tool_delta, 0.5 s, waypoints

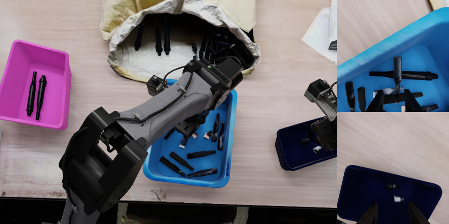R 367 725 241, -12 97 21, 88 1 48, 44. L 29 744 279, -22 97 12, 59 3 80, 31. Camera 812, 0 93 37, 100 0 0

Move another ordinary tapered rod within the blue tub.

R500500500500500500501 L490505527497500500499
